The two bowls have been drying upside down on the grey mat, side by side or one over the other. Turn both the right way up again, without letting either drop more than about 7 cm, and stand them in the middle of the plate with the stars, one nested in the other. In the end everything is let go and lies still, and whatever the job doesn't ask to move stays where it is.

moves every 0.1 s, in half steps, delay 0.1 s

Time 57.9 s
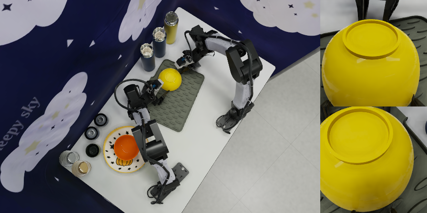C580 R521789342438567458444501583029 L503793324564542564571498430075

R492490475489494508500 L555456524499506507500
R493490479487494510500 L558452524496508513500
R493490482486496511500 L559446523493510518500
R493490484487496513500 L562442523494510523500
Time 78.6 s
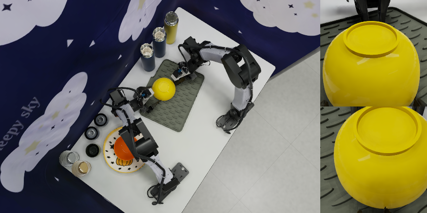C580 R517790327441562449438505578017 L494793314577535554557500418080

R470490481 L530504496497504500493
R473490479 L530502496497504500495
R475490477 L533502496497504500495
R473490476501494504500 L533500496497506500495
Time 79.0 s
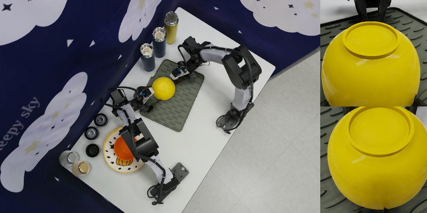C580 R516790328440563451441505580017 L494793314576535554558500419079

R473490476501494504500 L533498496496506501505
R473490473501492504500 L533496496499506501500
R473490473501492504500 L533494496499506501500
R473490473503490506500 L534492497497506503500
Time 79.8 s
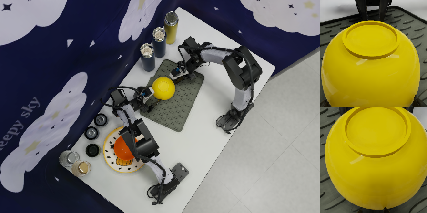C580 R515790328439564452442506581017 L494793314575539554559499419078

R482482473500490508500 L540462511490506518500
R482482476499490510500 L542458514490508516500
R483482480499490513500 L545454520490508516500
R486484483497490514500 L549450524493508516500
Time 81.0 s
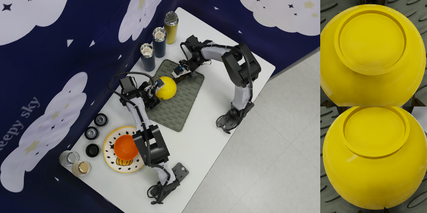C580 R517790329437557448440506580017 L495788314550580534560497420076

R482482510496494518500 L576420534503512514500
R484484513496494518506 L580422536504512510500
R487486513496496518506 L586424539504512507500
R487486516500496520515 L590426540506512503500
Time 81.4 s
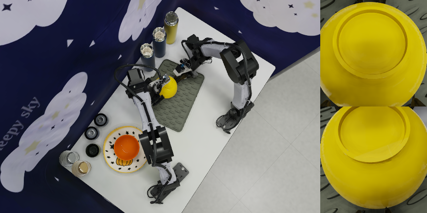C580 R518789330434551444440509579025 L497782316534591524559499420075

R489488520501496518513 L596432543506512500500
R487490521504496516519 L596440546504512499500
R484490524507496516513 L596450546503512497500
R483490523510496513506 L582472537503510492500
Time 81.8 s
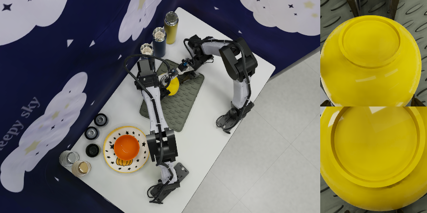C580 R520789330433547442439510579046 L505772321526594523556504417075

R482492524511496511505 L566490530500506492500
R484494524510496510505 L552502524496504493500
R486496525510498510500 L549504524496504493500
R484496527513498510500 L547506524499504493500
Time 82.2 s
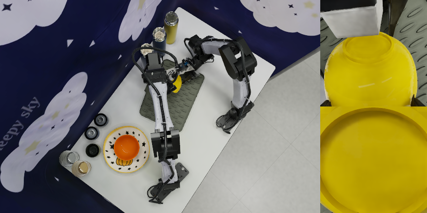C580 R520789330433545442439510578050 L508769323525595520556503417075

R484496527513498507505 L547506524500504492500
R486498528513498507500 L544508524500504492500
R486500531513498507500 L541510524500502492500
R486500531513498507500 L538512521499502493500
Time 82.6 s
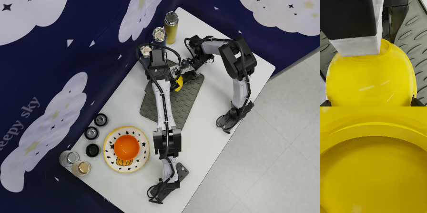C580 R520789330433545441438510578053 L511767325525595521555504416075

R486500531513498507500 L532516519499502493500
R484500530514498506500 L527518516499502493500
R484500530514498506500 L521522513499502493500
R484500530514498506500 L521522513499502493500
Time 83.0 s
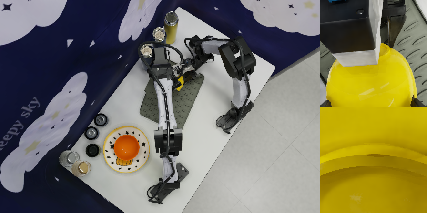C580 R520789330432544441438510578054 L512767325526594521555504416075

R484500530514498506500 L521522513499502493500
R484500530514498506500 L521522513499500493500
R484500530514498506500 L520522511499500493500
R484500530514498506500 L520522511499500493500
R484500530514498506500 L520522511499502493500
R484500530514498506500 L520522511499502493500
R484500530514498506500 L520522511499502493500
R486500531514498506500 L521522513499502493500
R486500531514498506500 L520522511499502493500
R491500523510498504500 L520518511499502493514
R499500516507500501500 L520514511499502493505
R503498514 L514490509500500494509
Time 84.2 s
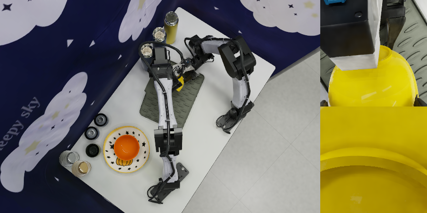C580 R520789330432544441438509578054 L514768326528594519554501416085

R506498514 L500464508503498497505
R508498517 L497438506507498490500
R511498520 L497418503514500483500
R508498520 L497430503528508486500
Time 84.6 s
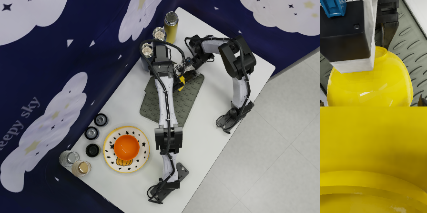C580 R521789331432544441438508578054 L515763326530593519554500416089

R504498518 L489448497540514492500
R500498517 L485452484547520496500
R500498517 L486444474550524499500
R500496517 L486446474551526500500
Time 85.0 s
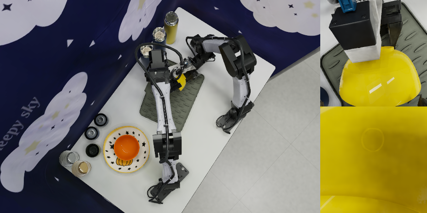C580 R522789331432544441438508578054 L512762327534588535548516414089

R500496517 L485454473549528502500
R500498517 L486464472549528502460
R499498516 L486466472549528502460
R499496516 L487466470549530502470
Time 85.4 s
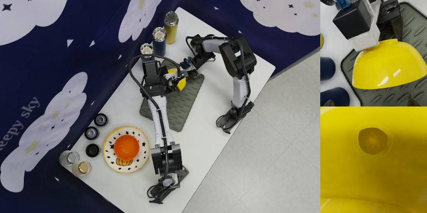C580 R522789331432544441438508578054 L508762325537578551537538415050

R499496516 L489466472551530503488
R499496516 L490468473551530503494
R499498516 L492470472551530503500
R499498516 L493472470551530503500
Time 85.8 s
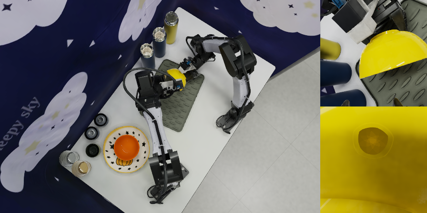C580 R522789331432544441438508578054 L504762324542564564526559423039

R499498513 L494474469551530503500
R500496511 L496476470551530503500
R500496511 L497476469551530503500
R499496513 L499482470549532502500
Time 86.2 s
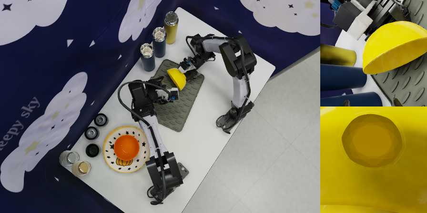C580 R522789332432545441438508578054 L501763322550546573514579440038

R497498511 L500486469549532502500
R497496511 L502490470549532502500
R499496510 L503504469545532500500
R499496510 L506516472541530499500
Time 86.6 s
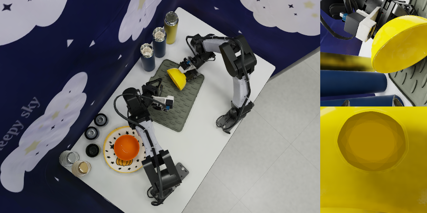C580 R522789332432545441438508578054 L499762322557529577505592462038

R497498511 L506520472537528497500
R497496511 L510514473524524496500
R499496510 L510514476518522496500
R497496511 L509508480524520499500
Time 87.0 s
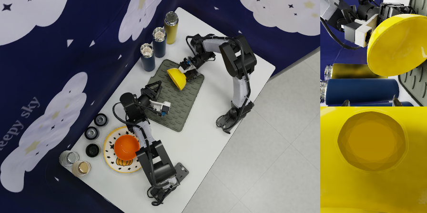C580 R522789332432545441438508578054 L499765321565516574500598479038

R497496511 L506512480524520499500
R497496511 L507518479517518494500
R497496511 L507516479514516494500
R497496511 L506512480503512492500
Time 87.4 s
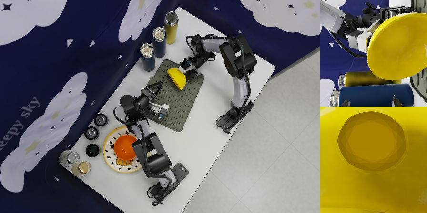C580 R522789332432545442438507578054 L500766321571505570495600498038

R499496507 L504510482496508490500
R499498504 L501502484496504493500
L497502486494502494500
L497502486494502494500
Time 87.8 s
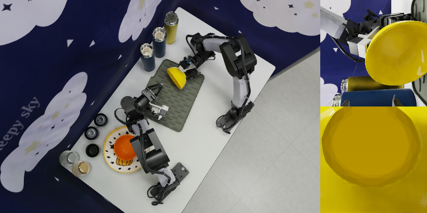C580 R522789333432546442438507578054 L500767321573504568497600498038

L499502487494500494500
L497500489496500496500
L497500489496500496500
L497500489
L497500489
L497500489
L497500489
L497500489
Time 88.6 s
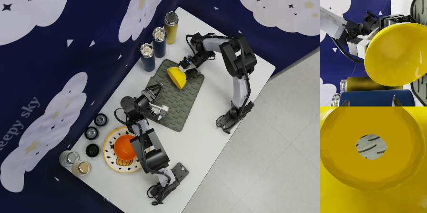C580 R522789333432546442438506578054 L500767320573504568498600496038

L497498492
L500494494
L500494497
L500494497
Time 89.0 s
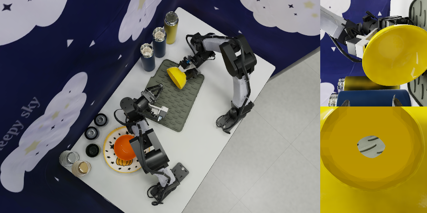C580 R522789333432546442438506578054 L500768319573504568499600495038

L500494497
L500494497
L500494497
L500492500
L500492500
L500492500
L507488516503500503500
L514482528504498507500
L528480545503498508500
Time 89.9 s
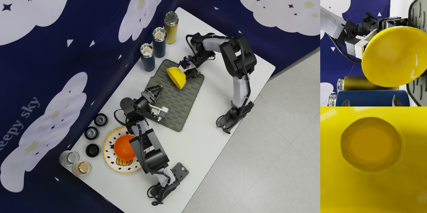C580 R522789333432545442438506578055 L500769319573505568500600493038

L538474558504498513500
L544472564507498516500
L542474565507498516500
L542476565508498517500
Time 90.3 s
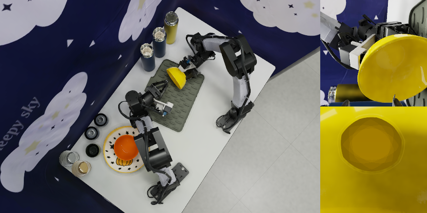C580 R522789333432545442438506578055 L508768326575509566498599488038

L542480565508498517500
L537488557507498516500
L529494550506496514500
L515500535504496510482
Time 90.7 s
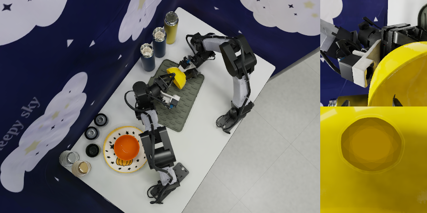C580 R522789333432545442438506578055 L515766333575513565493599489038

L507502527506496509482
L501504521504496507491
L500502520503498506500
L501502518504498504500
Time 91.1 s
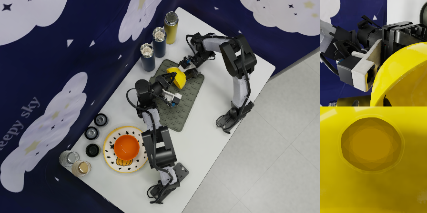C580 R522789333432545442438506578055 L515766333574514566492599489021

L503500520506500506500
L501500518506500506479
L503500517506498506479
L503500517504498504495
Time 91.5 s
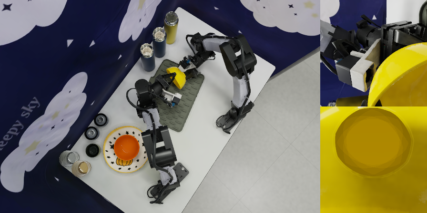C580 R522789333432545442438506578055 L515766334574514566492599489005

L503500517504498504495
L503498517504498504495
R506498500500502500500 L503496517504500504495
R508496500500504500500 L503492517504500504495
R521488507497510500500 L496482510507500504495
R534482511497514500500 L489470506507500504495
R548470520499522499500 L483450494508502503495
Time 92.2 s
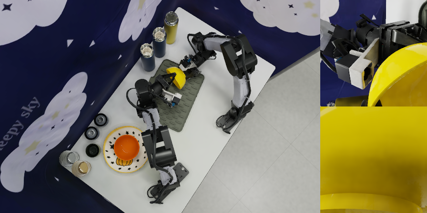C580 R524788336429544445442508581055 L515766334574514566492599488006

R554456526500526500500 L477428486510504504495
R545454523503520500500 L475418483513504504495
R532464513503514500500 L483410489518506507495
R520476503503508500500 L489414494521506507495
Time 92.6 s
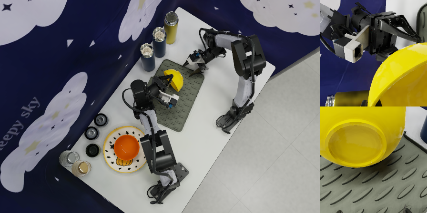C580 R531783341423544454452508587055 L511762330574516565494598483006

R516480499503506500500 L492424497520506509495
R514480497 L493432499518504507495
R514482494501504499500 L494434500518504507495
R513484496 L494436500518504507495
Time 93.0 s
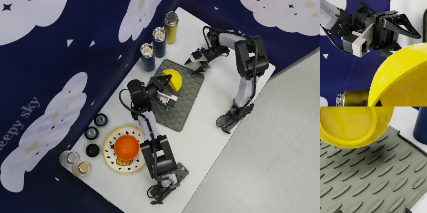C580 R532782343422544456455508589055 L510758329575515565493599485006

R511482497504504501500 L494436500516504507495
R511482497 L492436500517504509495
R510484496 L494438503518504507495
R507486493 L497442503520504509495
